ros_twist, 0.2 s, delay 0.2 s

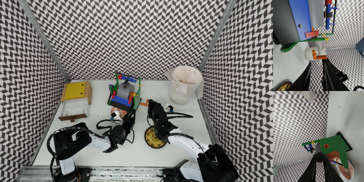R 367 -144 201, 95 18 -26, -28 4 -96, 17. L 314 -37 167, 92 -39 2, -5 -5 100, 34. Camera -103 -68 887, 63 2 -78, 1 -100 -1

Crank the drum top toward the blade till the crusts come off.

right_twist: {linear: {x: 0.015, y: -0.012, z: 0.010}, angular: {x: 0.01, y: -0.01, z: -0.01}}
right_gripper: {position: 0.001}
left_twist: {linear: {x: 0.002, y: -0.007, z: 0.002}, angular: {x: -0.01, y: -0.01, z: 0.00}}
left_gripper: {position: 0.034}
